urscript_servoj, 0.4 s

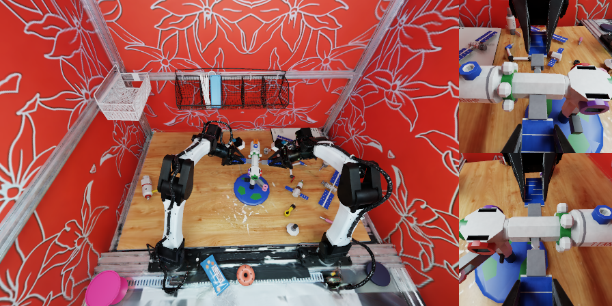R joints 7 107 81 -47 -55 -67, 378 -123 161, 9 84 -53, 99 -13 -3, 31. L joints -18 122 97 -44 61 64, 394 17 160, -10 -89 -45, -99 11 1, 31. Camera -148 96 863, 64 -2 -77, -3 -100 1
servoj([0.1191, 1.8686, 1.4190, -0.8128, -0.9682, -1.1752]) # right
rq_move(171) # right
servoj([-0.3134, 2.1214, 1.7006, -0.7634, 1.0653, 1.1201]) # left
rq_move(170) # left

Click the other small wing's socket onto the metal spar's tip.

servoj([0.1447, 1.8639, 1.4069, -0.7641, -0.9617, -1.1435]) # right
rq_move(255) # right
servoj([-0.3193, 2.1188, 1.7052, -0.7574, 1.0516, 1.1220]) # left
rq_move(255) # left
